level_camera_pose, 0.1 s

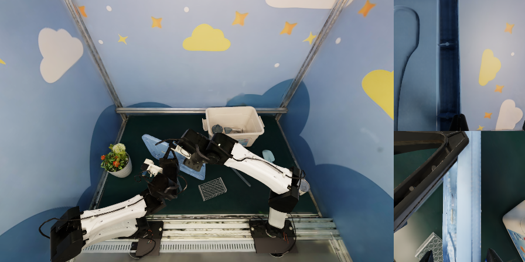R -24 602 349, -33 85 42, 41 -28 87, 48. L -112 586 377, -7 -8 99, -4 -100 -9, 1. Camera 884, 0 77 64, 100 0 0
R494651337467585542541472587048 L472646344493492599496400491001

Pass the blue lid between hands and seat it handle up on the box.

R492653340466583544543472586048 L472646344493492599496400491000
